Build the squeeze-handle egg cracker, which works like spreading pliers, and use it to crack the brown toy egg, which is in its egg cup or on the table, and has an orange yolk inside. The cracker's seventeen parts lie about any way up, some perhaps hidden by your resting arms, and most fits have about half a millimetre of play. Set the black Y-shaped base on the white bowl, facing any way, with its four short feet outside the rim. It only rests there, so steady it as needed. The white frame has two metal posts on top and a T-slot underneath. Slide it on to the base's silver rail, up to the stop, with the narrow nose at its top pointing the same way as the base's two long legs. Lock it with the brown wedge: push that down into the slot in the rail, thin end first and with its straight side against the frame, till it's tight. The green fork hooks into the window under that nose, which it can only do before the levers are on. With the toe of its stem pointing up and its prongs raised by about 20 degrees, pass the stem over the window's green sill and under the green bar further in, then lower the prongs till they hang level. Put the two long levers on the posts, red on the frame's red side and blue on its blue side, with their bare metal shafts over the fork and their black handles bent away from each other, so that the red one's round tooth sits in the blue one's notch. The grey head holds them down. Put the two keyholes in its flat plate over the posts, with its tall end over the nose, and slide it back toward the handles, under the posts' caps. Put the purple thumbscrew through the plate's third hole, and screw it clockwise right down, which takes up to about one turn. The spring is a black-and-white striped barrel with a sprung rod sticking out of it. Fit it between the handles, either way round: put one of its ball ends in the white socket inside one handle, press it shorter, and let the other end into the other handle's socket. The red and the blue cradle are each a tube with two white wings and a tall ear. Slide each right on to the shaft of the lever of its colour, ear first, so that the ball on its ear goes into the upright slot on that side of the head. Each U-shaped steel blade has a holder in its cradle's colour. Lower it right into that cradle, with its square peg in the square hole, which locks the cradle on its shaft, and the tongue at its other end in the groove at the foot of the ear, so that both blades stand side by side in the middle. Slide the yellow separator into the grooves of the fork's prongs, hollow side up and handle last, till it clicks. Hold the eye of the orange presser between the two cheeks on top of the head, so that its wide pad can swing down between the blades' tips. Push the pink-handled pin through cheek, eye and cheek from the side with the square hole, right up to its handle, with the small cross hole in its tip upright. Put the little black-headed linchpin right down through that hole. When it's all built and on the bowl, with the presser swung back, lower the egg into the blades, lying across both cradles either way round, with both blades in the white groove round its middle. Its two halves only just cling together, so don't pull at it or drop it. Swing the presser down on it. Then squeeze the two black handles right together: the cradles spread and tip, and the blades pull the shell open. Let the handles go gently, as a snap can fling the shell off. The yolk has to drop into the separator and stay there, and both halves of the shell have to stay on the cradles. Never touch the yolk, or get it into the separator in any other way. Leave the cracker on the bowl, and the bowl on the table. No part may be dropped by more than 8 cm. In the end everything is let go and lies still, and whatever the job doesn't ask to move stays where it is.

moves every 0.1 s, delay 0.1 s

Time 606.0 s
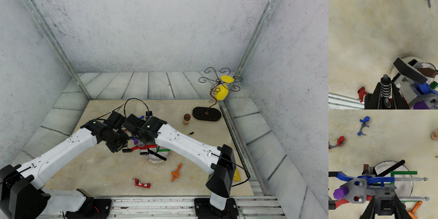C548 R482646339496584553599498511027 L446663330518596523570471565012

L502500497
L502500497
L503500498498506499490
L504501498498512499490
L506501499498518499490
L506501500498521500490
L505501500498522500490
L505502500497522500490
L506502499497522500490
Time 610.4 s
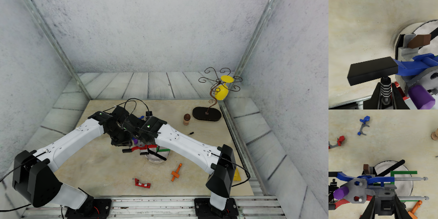C548 R482646339496585553599498511027 L450662332530595505595470503012

L497503505
L497503506
L497503507
L498503505
L498503504
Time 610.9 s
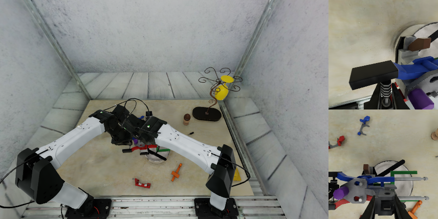C548 R482646339496585553599498511027 L450663334529596504596471504012

L498503503
L498503503
L498503503
L498502503
L498502503
L498503503
L498503503
L498502503
L498502503
L498502503
L498503503
L498502503
L498502503
L498502503
L498502503
L498502503
L498502503
L498501503
L498501503
L499501503
L499501502501500501514
L499501502501500501509
L499500502501500501506
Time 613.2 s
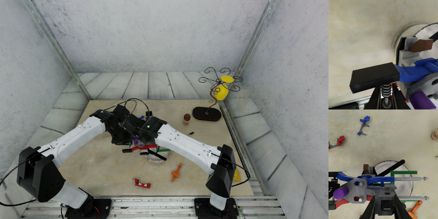C548 R482646339496585553599498511027 L450663333528596502596472504018

L501499506503500500500
L502499509505500499500
L502499509505499499500
L502499509505499499500
L501499509505499499500
L501499509505499499500
L502499509505499499500
L502499509505499499500
L502499509505499499500
L502499509505499499500
L502499509505499499500
L501499508504499499500
L501499507503499500500
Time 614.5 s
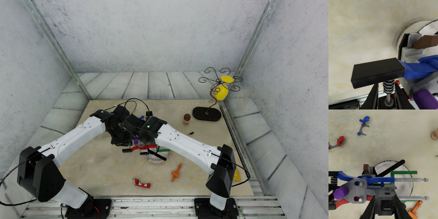C548 R482647339496585553599498510027 L450663333528596501596472504020

L500499505
L500499504
L500499504
L500499504
L500499504
L500499504
L500499504
L500499504
L500499503
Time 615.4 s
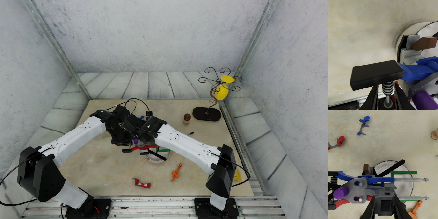C548 R482646339496585553599498510027 L450663333528596502596472504020

L500499502
hold
hold
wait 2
R500500500500500500514
R500500500500500500514
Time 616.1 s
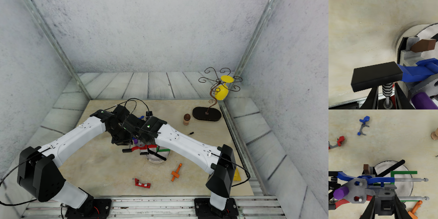C548 R482646339496585553599498511027 L450663334528596503596472504020

R500500500500500500513
R497499499
R495498498
R495498498
R496498498
R496498498
R496498498
R495498498
R495498498
R496498499
R496497499
R496497499
R496497499
R496497499
R496498499
R496498499
R497498500
R497498500
R497498500
R497497500
R497498500
R497498500
R497498500
R497497500
R497498500
R497498500
R497498500
R497498500
R497498500
R498486493 L496485500
R498474486 L492471499
